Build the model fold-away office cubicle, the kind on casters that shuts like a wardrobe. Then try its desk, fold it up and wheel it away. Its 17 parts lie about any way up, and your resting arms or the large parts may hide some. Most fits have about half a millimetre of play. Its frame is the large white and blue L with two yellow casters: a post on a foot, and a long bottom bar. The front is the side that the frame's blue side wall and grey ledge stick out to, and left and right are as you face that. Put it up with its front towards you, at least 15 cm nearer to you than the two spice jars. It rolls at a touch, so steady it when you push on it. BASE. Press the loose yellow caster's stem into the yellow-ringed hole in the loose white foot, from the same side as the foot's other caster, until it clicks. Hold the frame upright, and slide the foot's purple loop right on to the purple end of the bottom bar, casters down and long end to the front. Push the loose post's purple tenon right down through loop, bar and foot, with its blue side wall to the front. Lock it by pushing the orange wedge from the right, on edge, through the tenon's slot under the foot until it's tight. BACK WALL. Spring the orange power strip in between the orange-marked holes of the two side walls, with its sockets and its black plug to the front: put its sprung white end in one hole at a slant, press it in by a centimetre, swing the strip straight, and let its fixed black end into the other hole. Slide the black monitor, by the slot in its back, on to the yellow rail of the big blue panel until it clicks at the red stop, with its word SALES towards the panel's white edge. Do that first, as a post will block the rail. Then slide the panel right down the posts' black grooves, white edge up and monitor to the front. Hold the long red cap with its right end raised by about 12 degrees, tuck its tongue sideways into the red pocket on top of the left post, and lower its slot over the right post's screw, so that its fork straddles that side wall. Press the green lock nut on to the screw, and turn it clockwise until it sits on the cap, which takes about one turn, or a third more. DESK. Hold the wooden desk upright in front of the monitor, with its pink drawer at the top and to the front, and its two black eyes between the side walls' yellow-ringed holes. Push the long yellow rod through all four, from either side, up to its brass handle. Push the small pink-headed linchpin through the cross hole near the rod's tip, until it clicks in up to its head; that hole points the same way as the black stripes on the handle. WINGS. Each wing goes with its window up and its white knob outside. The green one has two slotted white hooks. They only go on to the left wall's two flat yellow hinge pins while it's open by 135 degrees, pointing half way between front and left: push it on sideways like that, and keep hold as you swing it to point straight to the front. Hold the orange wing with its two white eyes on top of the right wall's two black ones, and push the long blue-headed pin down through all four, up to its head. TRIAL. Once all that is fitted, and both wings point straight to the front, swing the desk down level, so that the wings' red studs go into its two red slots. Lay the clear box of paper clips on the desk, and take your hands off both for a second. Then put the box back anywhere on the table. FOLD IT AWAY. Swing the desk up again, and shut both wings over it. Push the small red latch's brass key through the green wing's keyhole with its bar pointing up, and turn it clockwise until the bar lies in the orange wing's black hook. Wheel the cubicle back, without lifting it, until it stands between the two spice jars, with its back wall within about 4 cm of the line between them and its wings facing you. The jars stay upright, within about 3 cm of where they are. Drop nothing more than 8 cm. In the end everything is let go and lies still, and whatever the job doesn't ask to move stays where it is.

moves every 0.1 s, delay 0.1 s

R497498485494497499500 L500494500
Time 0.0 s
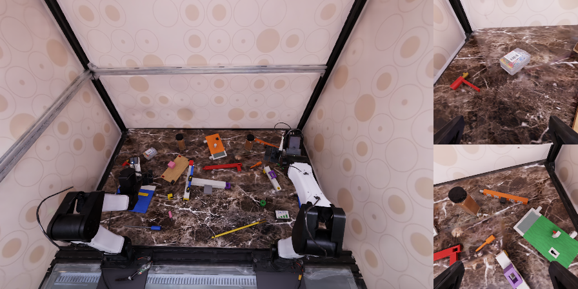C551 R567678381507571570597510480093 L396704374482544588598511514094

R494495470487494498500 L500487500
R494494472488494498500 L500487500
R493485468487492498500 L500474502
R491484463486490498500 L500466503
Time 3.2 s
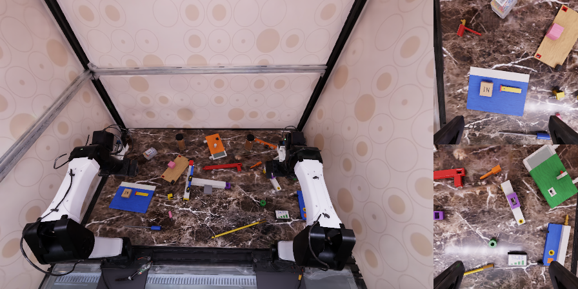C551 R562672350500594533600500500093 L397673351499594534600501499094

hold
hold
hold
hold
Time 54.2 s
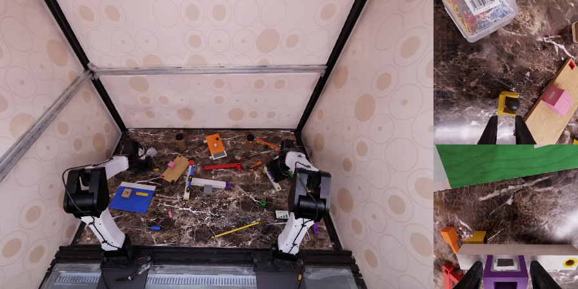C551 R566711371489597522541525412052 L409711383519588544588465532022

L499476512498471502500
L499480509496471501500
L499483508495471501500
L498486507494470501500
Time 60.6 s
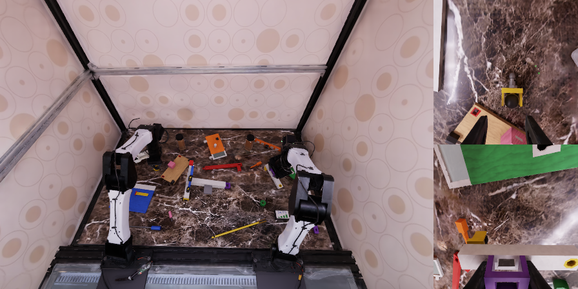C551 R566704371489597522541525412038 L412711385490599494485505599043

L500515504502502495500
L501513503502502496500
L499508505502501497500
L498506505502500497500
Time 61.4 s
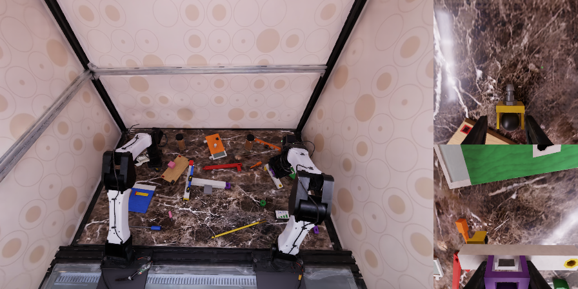C551 R566704371489597522541525412038 L413718385493600495487504599043

L497504502
L497502502
L497502501
L497502501
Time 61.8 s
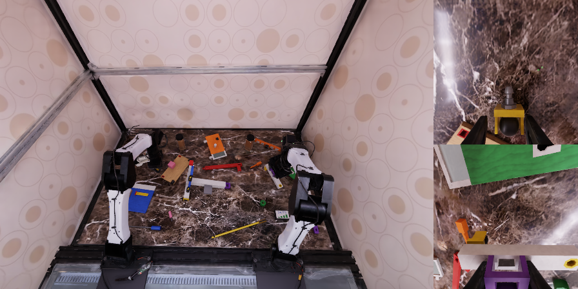C551 R566704371489597522541525412038 L412719385493600496487503599043

L497502501
L498501501
L499501500
hold
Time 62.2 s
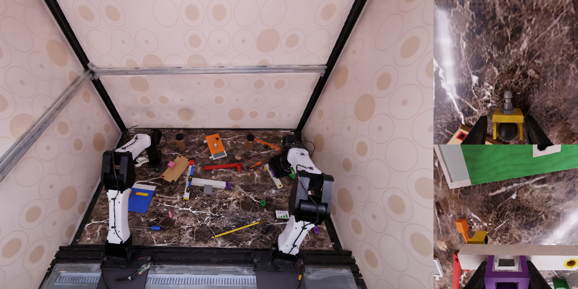C551 R566704371489597522541525412038 L412720385494600495486504599043

hold
hold
L500499501500500501460
L500499501500500501460
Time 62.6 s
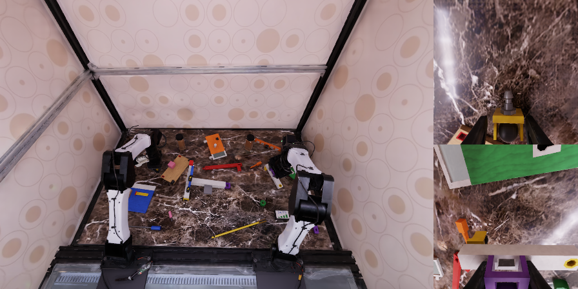C551 R566704371489597522541525412038 L412720385495600495487504599025

L500499501500500501476
L500499501500500501476
L500499501500500501476
hold
hold
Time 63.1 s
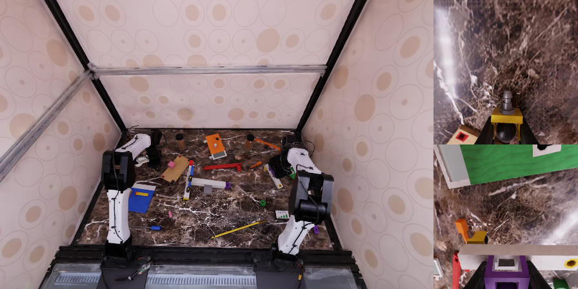C551 R566704371489597522541525412038 L412720385495600496487504599025

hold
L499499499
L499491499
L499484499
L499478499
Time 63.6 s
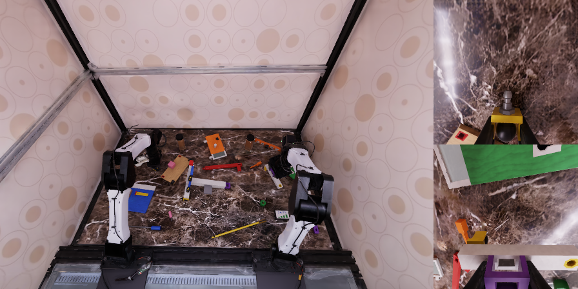C551 R566704371489597522541525412038 L412718386494600496487504599025

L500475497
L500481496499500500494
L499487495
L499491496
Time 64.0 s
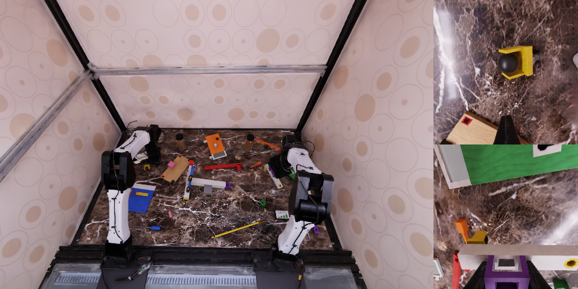C551 R566704371489597522541525412038 L412714386494600495487504599000

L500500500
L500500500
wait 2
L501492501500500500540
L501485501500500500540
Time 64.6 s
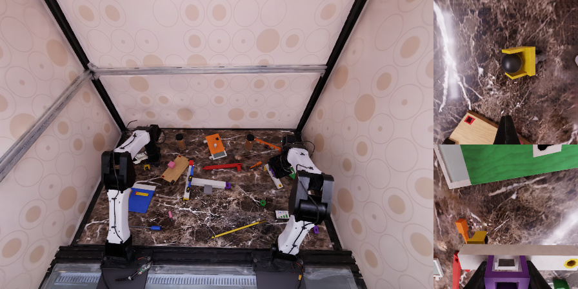C551 R566704371489597522541525412038 L412714386494600494487505599015

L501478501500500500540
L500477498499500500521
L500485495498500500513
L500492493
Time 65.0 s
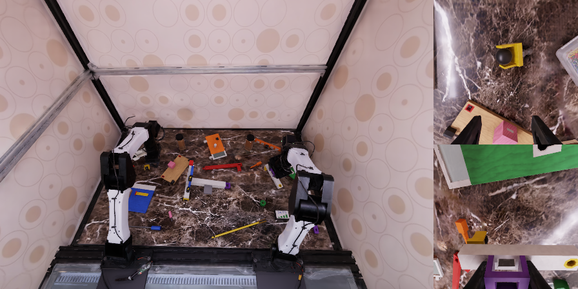C551 R566704371489597522541525412038 L412707388494600497487502599059

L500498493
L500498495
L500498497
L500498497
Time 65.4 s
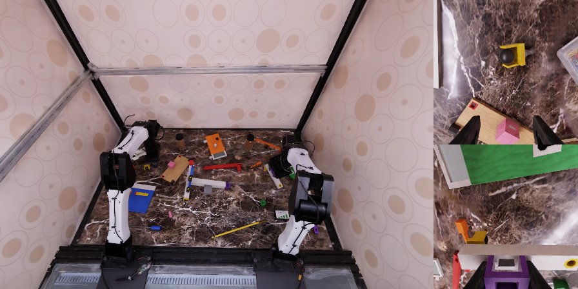C551 R566704371489597522541525412038 L412707387494600495487504599059

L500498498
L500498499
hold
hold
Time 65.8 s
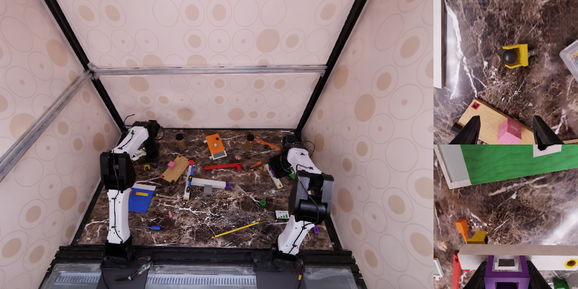C551 R566704371489597522541525412038 L412707386494600494487505599059

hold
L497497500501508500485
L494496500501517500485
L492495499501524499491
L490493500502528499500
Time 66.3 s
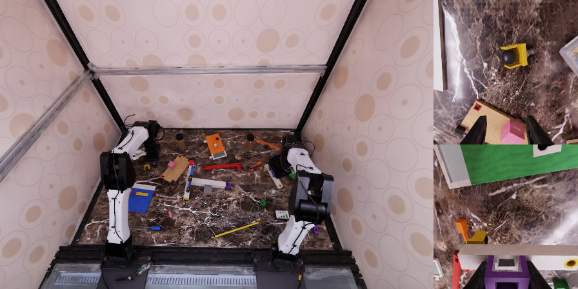C551 R566704371489597522541525412038 L411707385494600493498507600045

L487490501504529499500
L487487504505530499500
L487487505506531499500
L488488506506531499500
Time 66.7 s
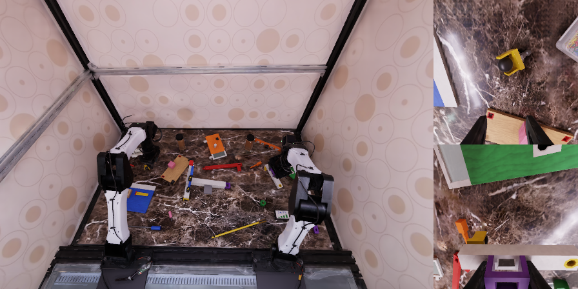C551 R566704371489597522541525412038 L408706384494600494525507597045

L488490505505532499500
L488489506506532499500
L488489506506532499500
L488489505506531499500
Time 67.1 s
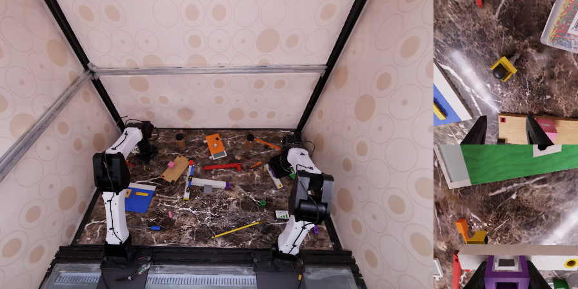C551 R566704371489597522541525412038 L405705383495600496552507585045

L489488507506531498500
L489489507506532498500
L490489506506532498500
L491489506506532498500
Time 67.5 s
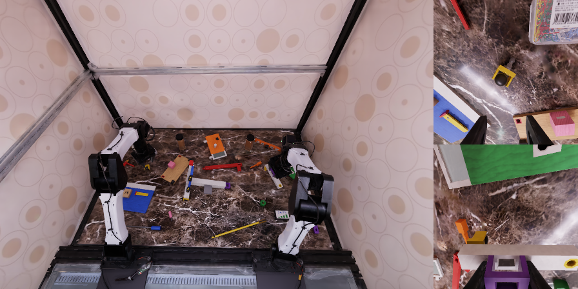C551 R566704371489597522541525412038 L402704383495600497574506567045

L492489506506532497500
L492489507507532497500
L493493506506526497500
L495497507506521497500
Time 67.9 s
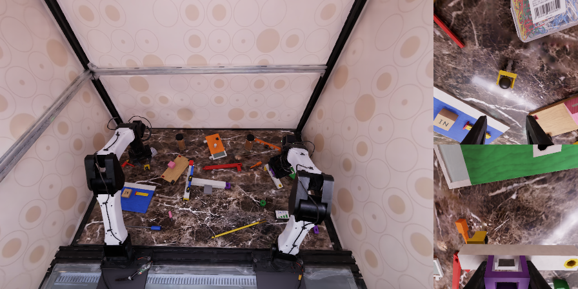C551 R566704371489597522541525412038 L399703382496600499590504543045

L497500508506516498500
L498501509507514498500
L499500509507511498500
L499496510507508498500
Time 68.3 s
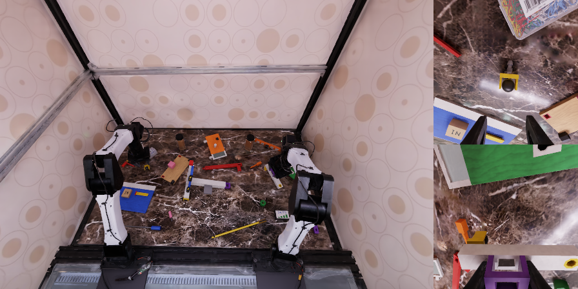C551 R566704371489597522541525412038 L398706381497600498595504530045

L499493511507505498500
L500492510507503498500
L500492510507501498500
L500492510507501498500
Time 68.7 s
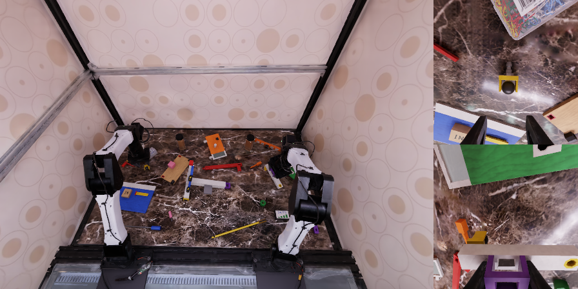C551 R566704371489597522541525412038 L397706382497600499596504527045

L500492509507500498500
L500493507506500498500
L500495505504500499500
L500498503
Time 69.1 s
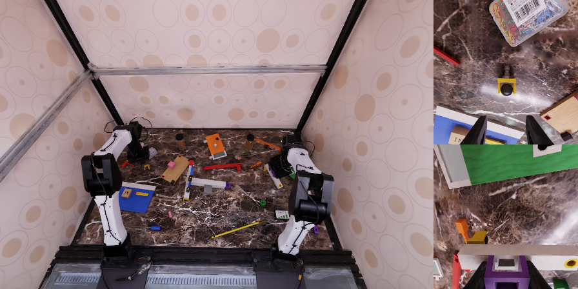C551 R566704371489597522541525412038 L397704384498600504596500527045

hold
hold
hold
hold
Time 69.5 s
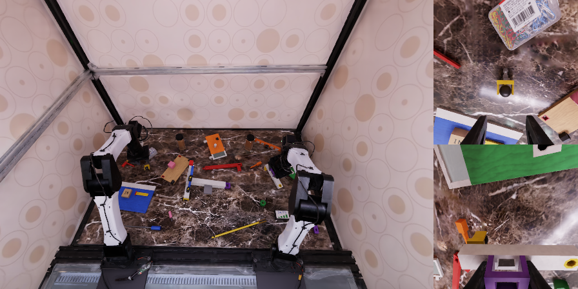C551 R566704371489597522541525412038 L397704384499600505596500527044

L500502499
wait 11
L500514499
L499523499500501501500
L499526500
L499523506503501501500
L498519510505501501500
